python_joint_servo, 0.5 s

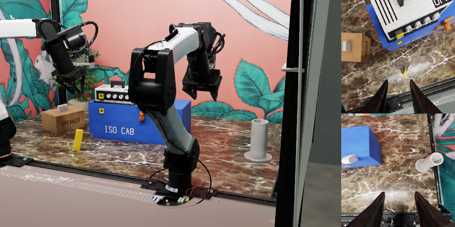R joints -5 48 63 -67 -1 -2, 213 -311 222, 57 -1 -82, -2 -100 0, 59. L joints -49 69 70 -68 -12 -24, 210 145 202, 40 -12 -91, -33 -94 -2, 45. Camera -973 -642 518, 90 34 -27, 35 -94 0
right.servo_j([-0.082, 0.836, 1.095, -1.165, -0.025, -0.040])
right.gripper.move(0.059)
left.servo_j([-0.852, 1.207, 1.224, -1.190, -0.211, -0.415])
left.gripper.move(0.045)

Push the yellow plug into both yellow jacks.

right.gripper.move(0.060)
left.servo_j([-0.858, 0.784, 0.545, -0.756, -0.003, -0.014])
